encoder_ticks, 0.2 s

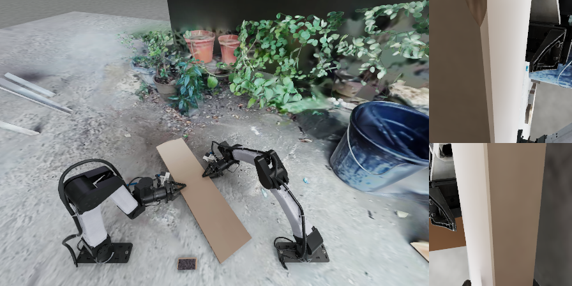R joints 32 151 115 -47 -73 6, 336 5 44, -48 83 -29, 18 -23 -96, 37. L joints -35 110 19 71 29 -81, 263 114 53, 41 -87 -28, 13 -25 96, 37. Camera -125 -29 823, 67 -1 -74, 0 -100 2
2418,3761,3359,1508,1222,2115,37,1648,3299,2269,2861,2375,1124,37

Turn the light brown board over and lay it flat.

2410,3768,3350,1505,1258,2130,41,1655,3331,2252,2860,2341,1124,40
